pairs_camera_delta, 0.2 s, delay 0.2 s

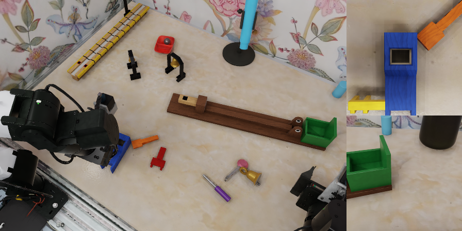R 363 152 643, 56 -49 67, 82 44 -37, 93. L -170 75 685, 20 20 96, 91 31 -25, 61. Camera 714, -1 -55 -83

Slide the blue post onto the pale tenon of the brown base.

L: position x=-6 y=+16 z=+1 rotation rx=-2.8 ry=-2.4 rz=+1.5 grip=-1
